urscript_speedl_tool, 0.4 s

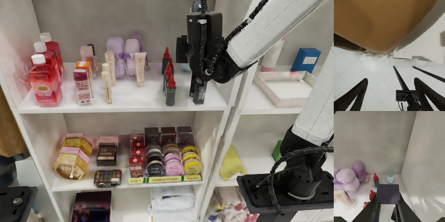R 87 251 656, -1 16 99, 100 -4 2, 27. L -530 114 475, -4 89 45, 99 -3 14, 94. Camera 420, 3 61 79, 100 -5 0

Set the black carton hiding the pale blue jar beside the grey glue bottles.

speedl(in_tool([0.011, -0.077, -0.086, 0.08, -0.01, 0.00]), a=5) # right
rq_move(196) # right
speedl(in_tool([0.000, 0.000, 0.000, 0.00, 0.00, 0.00]), a=5) # left
rq_move(0) # left
